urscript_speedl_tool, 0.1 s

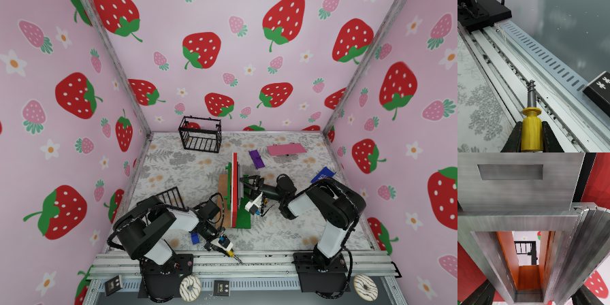R 59 720 397, -96 0 29, 0 -100 0, 72. L 4 840 155, 71 48 -52, -60 2 -80, 18. Camera 878, 0 78 62, 100 0 0

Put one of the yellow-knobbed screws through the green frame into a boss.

speedl(in_tool([0.000, 0.000, 0.000, 0.00, 0.00, 0.00]), a=5) # right
rq_move(169) # right
speedl(in_tool([0.046, -0.027, -0.215, 0.65, -0.03, -0.28]), a=5) # left
rq_move(245) # left
